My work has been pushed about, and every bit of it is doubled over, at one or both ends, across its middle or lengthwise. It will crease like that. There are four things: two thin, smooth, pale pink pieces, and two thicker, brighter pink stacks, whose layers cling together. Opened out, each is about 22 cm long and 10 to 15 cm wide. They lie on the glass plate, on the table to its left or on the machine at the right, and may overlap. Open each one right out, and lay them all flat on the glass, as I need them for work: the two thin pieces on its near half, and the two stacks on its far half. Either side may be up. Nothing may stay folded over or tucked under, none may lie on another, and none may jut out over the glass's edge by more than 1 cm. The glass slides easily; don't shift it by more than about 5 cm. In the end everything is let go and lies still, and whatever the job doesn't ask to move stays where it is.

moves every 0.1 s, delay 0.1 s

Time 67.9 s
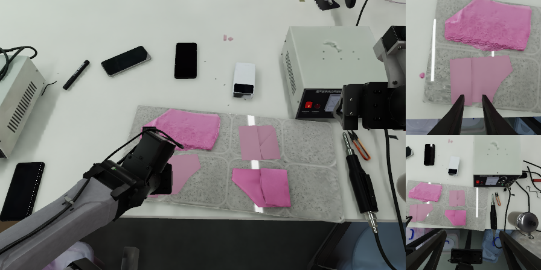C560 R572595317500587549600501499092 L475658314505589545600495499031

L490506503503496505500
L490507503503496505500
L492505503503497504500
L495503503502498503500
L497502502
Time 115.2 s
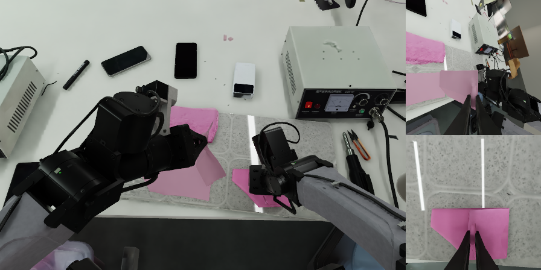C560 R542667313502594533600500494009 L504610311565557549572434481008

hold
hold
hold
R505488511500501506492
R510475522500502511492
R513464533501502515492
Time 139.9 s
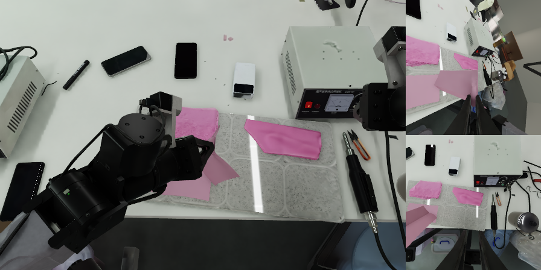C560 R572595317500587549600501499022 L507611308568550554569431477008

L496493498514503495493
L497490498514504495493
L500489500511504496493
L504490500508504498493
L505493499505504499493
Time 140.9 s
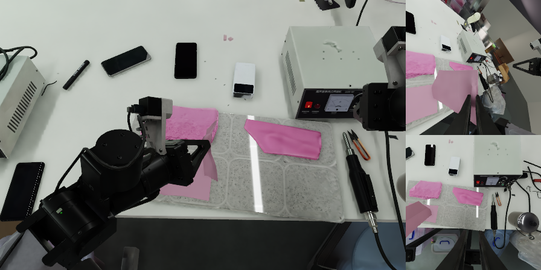C560 R572595317500587549600501499022 L505608308572535559563431464008

L502500499
hold
hold
hold
hold
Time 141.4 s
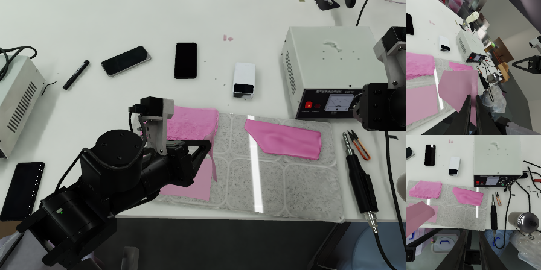C560 R572595317500587549600501499022 L506608308573535559562432462008

hold
hold
hold
hold
hold
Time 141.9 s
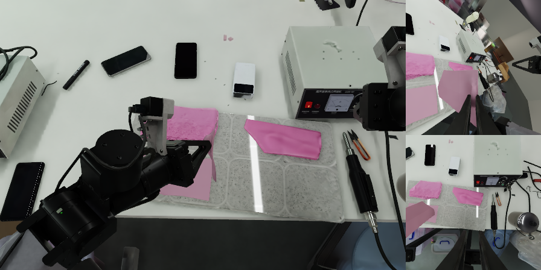C560 R572595317500587549600501499022 L506608308573535559562432462008

hold
hold
hold
hold
hold
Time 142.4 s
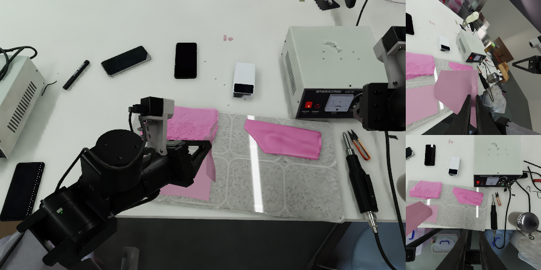C560 R572595317500587549600501499022 L506608308573535559563432462008

hold
hold
hold
hold
hold
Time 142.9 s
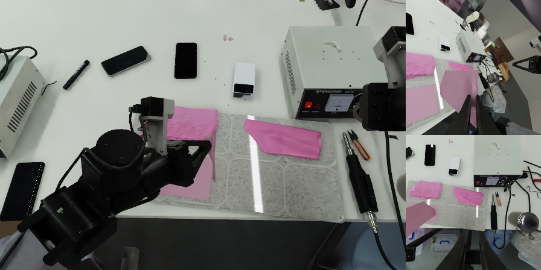C560 R572595317500587549600501499022 L506608308573535559563432462008

hold
hold
hold
hold
hold
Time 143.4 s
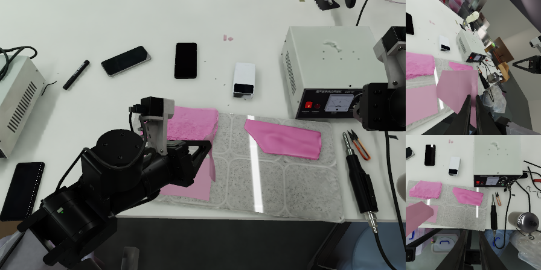C560 R572595317500587549600501499022 L506608308573535559563432462008

hold
hold
hold
hold
hold
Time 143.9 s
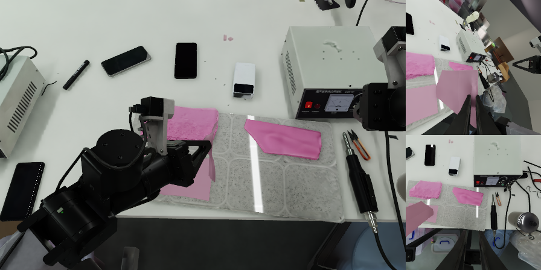C560 R572595317500587549600501499022 L506608308573535559563432462008

hold
hold
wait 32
L505505500493499503493
L509510500486498507493
L514515501481497510493
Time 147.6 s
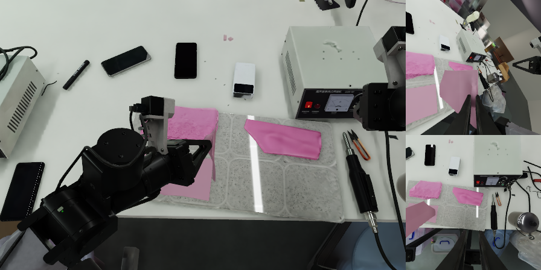C560 R572595317500587549600501499022 L507608308573536558563431464008

L514523500478496512493
L517533502479496511493
L521533503483497508493
L527531505486498506493
L532527506488498504493
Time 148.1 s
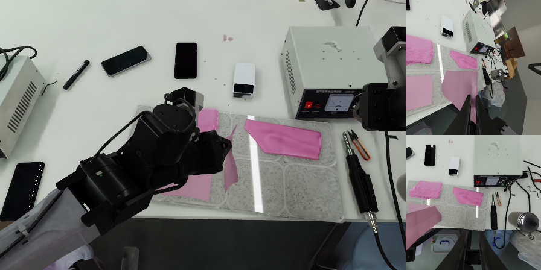C560 R572595317500587549600501499022 L517614311567555549571432479008

L523515505492498502493
L522516504495497505493
L524518505497497509493
L524519505498498510493
L521529504498497514493
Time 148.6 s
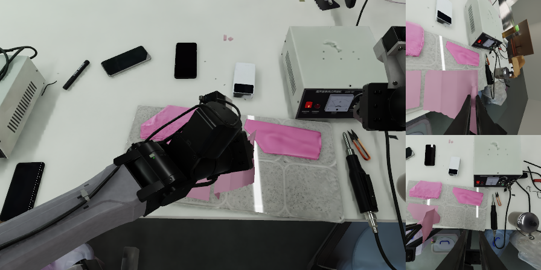C560 R572595317500587549600501499022 L529621312564564543575435486008

L517535503498496517493
L517535502498497518493
L518538501498497520493
L517539501499496522493
L515537500499496521493
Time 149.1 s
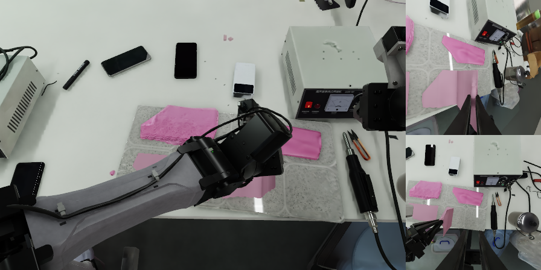C560 R572595317500587549600501499022 L542632313552573543584448486008

L515539498499497523493
L513540498499497524493
L511538498500497524493
L511540496500497525493
L511541495500497527493
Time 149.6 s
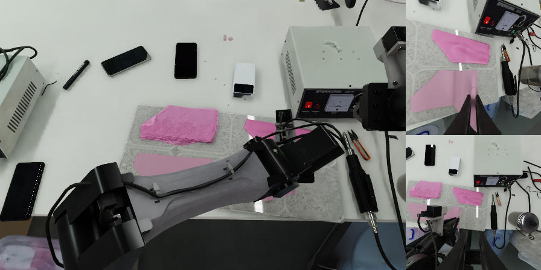C560 R572595317500587549600501499022 L555643313537582545593466486008

L509538495500497526493
L510537493499497522493
L508536492499497518493
L509533493499497514493
L509533493499497512493
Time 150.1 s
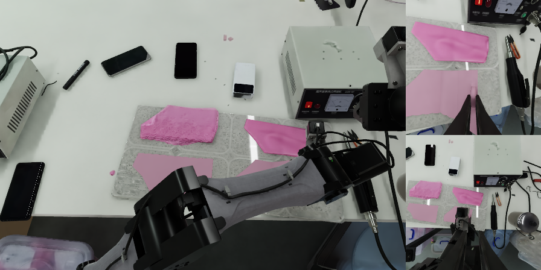C560 R572595317500587549600501499022 L569653312524585546597480486008

L507532493499498511493
L503529493499498510493
L498529493499498509493
L495528494499498508493
L494527495499498508493
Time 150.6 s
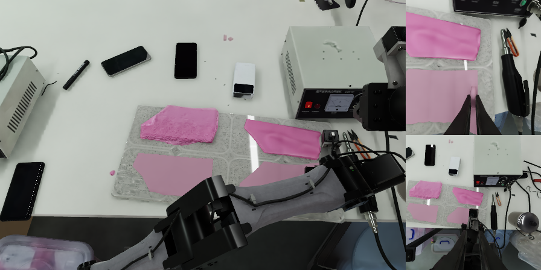C560 R572595317500587549600501499022 L578659310524586546597480487008

L493523496499499508493
L494521497500499507493
L493521496500499507493
L495522496500499506493
L497523496500499506493
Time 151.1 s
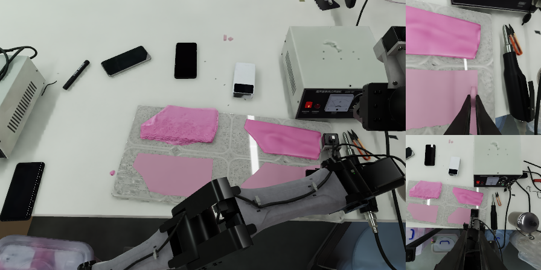C560 R572595317500587549600501499022 L579662310523586545597480488008

L498523496500499505493
L497520497500499505493
L495517497500499505493
L495515498500499505493
L494514498500500505493
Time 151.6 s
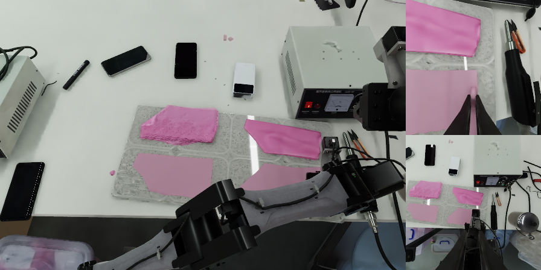C560 R572595317500587549600501499022 L580664309523586545597480488008

L494515498500500505493
L493516497500500506493
L493515497500500506493
L493513498500500505493
L494506499500500504493
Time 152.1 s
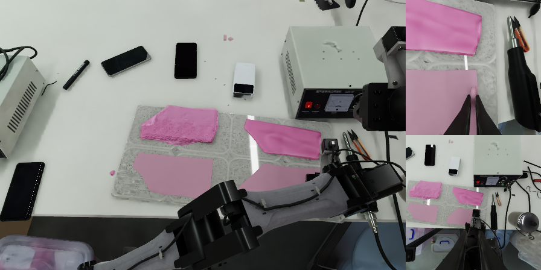C560 R572595317500587549600501499022 L580667309521587545598482488008

L494501500
L495501500
L495501499
L496500499
L497500499
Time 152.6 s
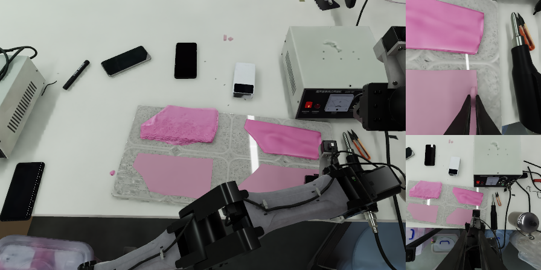C560 R572595317500587549600501499022 L580668309520587546598484488008

hold
hold
hold
hold
hold
L500499500500500499527
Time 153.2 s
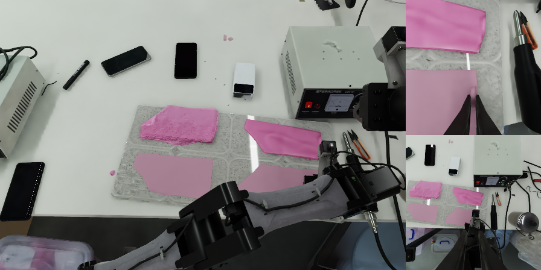C560 R572595317500587549600501499022 L579668309519587545598485488008

L500499500500500499527
L500499500500500499520
L501498501
L502496501
L503495501
